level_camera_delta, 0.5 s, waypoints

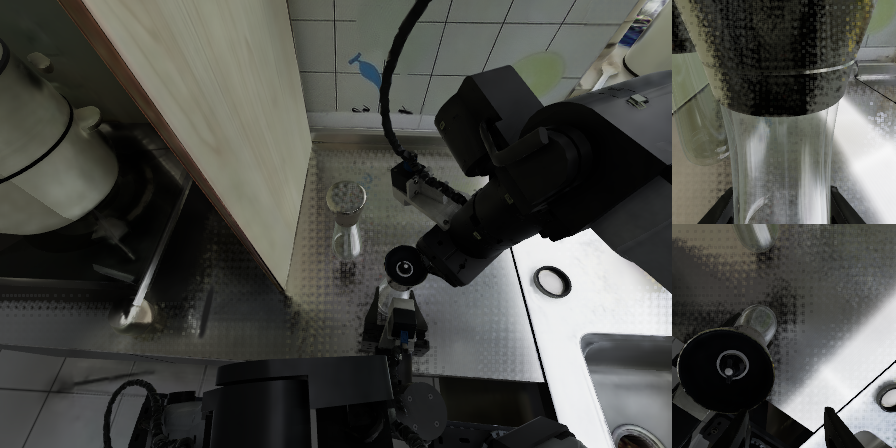R 130 360 163, -8 98 16, 78 -4 63, 48. L 84 505 152, 13 6 99, 99 0 -13, 55. Camera 747, -3 86 51, 100 3 0

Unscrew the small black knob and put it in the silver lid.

R464491494493501498489 L500500500500500500460
